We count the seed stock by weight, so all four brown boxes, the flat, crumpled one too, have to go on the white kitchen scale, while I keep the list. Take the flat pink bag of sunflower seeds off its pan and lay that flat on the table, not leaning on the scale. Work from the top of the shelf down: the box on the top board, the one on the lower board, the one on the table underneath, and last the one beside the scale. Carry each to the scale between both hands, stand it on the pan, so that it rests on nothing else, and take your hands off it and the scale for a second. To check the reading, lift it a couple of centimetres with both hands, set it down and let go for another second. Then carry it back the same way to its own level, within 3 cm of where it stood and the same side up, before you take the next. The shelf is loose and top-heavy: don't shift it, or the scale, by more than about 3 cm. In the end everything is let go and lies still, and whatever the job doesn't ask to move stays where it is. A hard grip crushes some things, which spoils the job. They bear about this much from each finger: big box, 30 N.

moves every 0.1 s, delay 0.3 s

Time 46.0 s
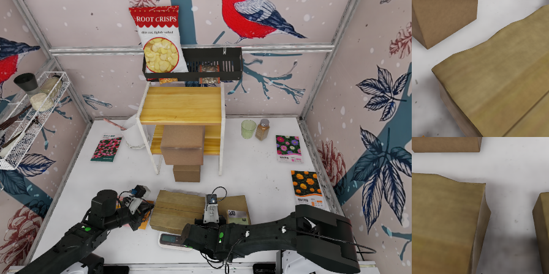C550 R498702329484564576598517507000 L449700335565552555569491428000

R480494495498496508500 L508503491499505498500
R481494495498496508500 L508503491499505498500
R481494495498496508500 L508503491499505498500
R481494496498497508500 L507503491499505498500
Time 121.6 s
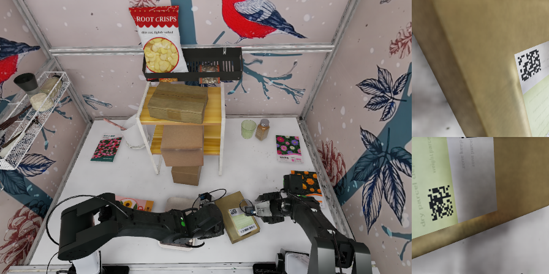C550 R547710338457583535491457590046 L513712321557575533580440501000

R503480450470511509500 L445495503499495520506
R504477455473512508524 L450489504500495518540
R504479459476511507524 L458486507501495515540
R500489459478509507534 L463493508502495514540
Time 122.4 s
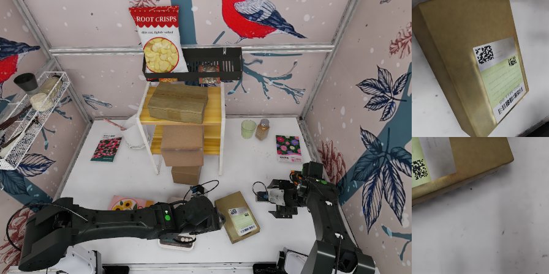C550 R555694339458584534506466594085 L508695320558574534578438501063

R498496467484506506500 L468499510503495511500
R495504467484504505500 L469508510502495512500
R493509466483503505500 L469516510502495513500
R492511466483503505500 L469519510501495514500
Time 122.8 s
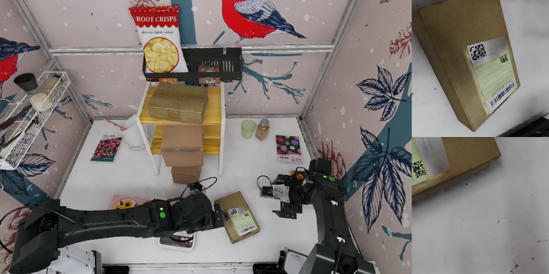C550 R558688338458584534512468594091 L506689319558574534578438501091

R493511466483503505500 L470518510502495514500
R493511467484502505500 L470518510502495513500
R493511467484502505500 L470518510502495513500
R493510469485502504500 L472517509502495512500
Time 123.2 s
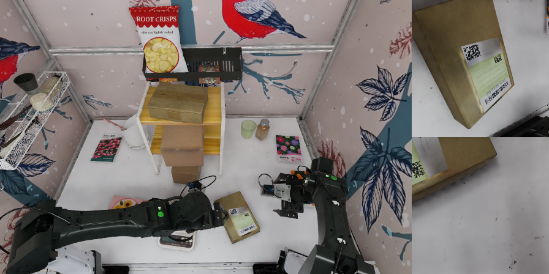C550 R558687338459584535514468594091 L506687319559574534578438500091

R492510472487501504500 L476516506501496511500
R493510475488500503500 L482515502500498509500
R495508480490500503500 L488511500500499506500
R497505486493500502500 L494507499500499503500
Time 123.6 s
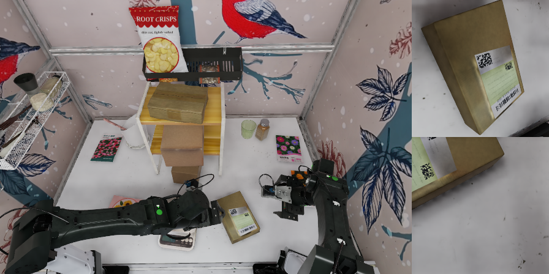C550 R558687336458585532516473595091 L503688322554576536581442502091

R498503491495500501500 L499502499
R498502495497499500500
R499501498 L503498499
L503498499
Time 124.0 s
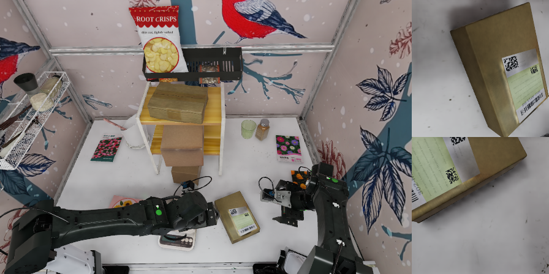C550 R557689331456586525517480597091 L498692322548580538585448503091

L503498499
L503498500
L502499500
L502498500
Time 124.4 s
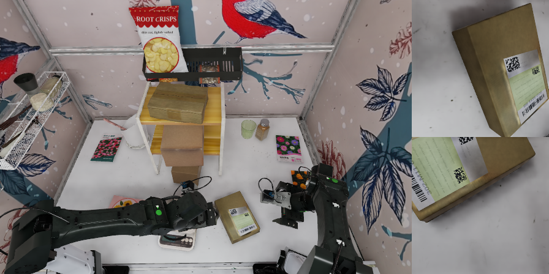C550 R557689330456587523517483597091 L498692322547580538585448503091

L502498500
L502498501
L502499501
L502499500
L502499500
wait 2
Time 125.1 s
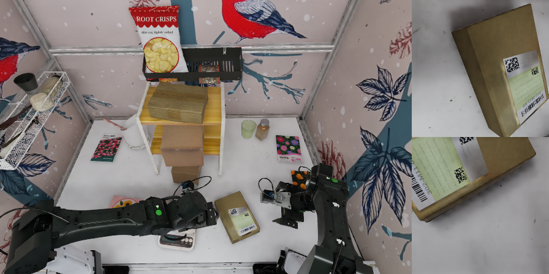C550 R557690330456587523517483597091 L498692322547579538585447504091

hold
hold
hold
hold
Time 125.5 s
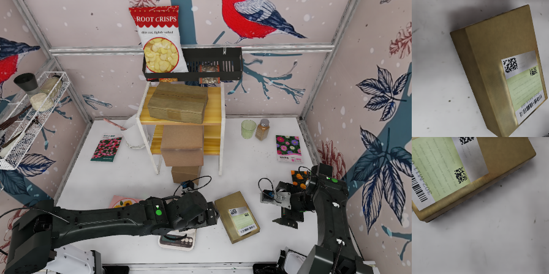C550 R557690330456587523517483597091 L498692322548579538585447504091

hold
hold
hold
hold
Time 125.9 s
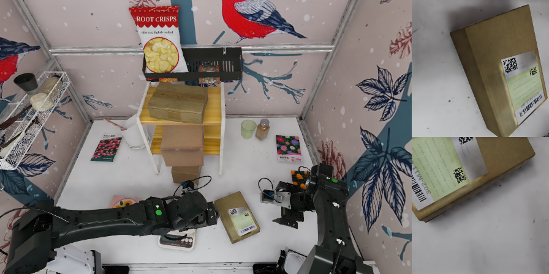C550 R557690330456587523517482597091 L498692322548579538585447504091

done
